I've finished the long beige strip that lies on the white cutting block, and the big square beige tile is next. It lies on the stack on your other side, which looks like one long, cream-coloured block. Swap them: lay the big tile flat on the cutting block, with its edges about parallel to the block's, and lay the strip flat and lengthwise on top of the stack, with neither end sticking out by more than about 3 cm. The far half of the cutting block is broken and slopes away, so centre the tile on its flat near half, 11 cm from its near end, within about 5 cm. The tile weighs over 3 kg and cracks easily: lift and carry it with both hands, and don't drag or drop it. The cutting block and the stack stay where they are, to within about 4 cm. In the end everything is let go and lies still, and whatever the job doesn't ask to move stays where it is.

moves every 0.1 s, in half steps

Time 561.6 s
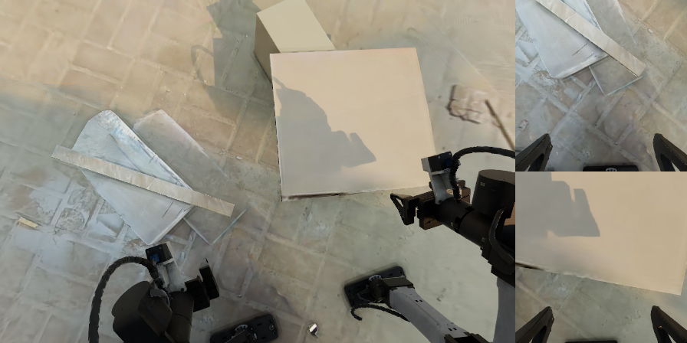C581 R593649264487588545596500528093 L468651221489590542595496531093

L489508513502494501500
L479516529502490501500
L459532558504478501500
L439544583505468504500
L426556603509458505493
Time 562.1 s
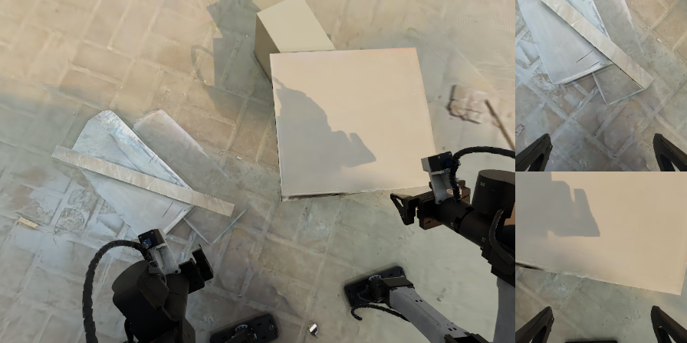C581 R593649264487588545596500528093 L463657229486590541591496540092

L414558614512452508493
L408558618513446511492
L403558621515442512500
L402562616516440514494
L400558616517438517500
